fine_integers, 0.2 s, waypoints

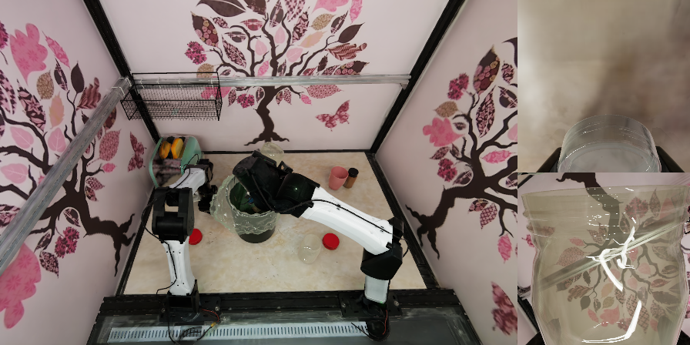R 331 33 401, 96 -10 -25, 20 87 45, 74. L 396 275 30, 3 -6 -100, 100 -1 3, 66. Camera -131 73 881, 65 -1 -76, -2 -100 0
33084,3312,40122,5249,17548,2696,7379,39640,27526,2995,21900,21691,-322,6559

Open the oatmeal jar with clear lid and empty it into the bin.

33013,3457,38627,4808,17734,1906,3361,38842,27977,1309,22152,22290,-131,2511
